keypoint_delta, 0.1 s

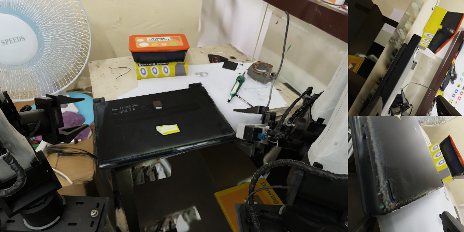R 176 431 446, -80 28 53, 12 -80 59, 78. L -220 391 440, 64 32 70, -9 -87 48, 64. Camera 439, 2 67 74, 100 -3 0

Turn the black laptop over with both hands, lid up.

R507500503510512511508500510 L502502493497507499501497501
